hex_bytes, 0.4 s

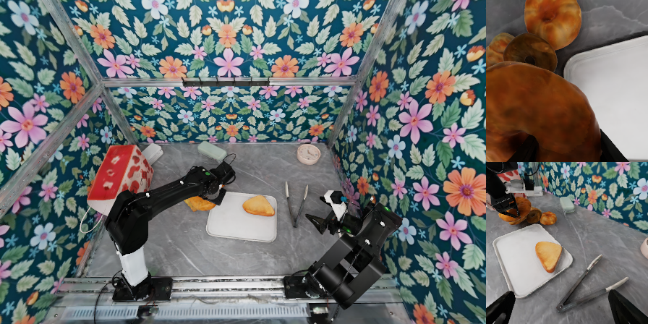R 261 670 335, -68 35 65, 70 1 72, 92. L -132 772 441, -11 94 34, 92 23 -33, 54. Camera 884, 0 77 63, 100 0 0

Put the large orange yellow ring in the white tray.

8008008008008008000007FEACF7A07736C98FB781
